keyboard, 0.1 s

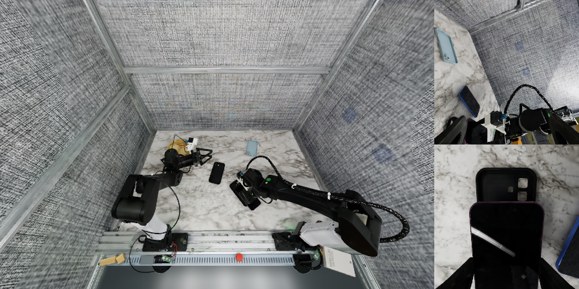R 160 745 268, -16 96 22, 82 1 57, 71. L -38 575 411, 95 -5 30, 5 -94 -33, 93. Camera 795, 0 77 64, 100 0 0

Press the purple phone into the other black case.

R> a4 f1 w6 x20
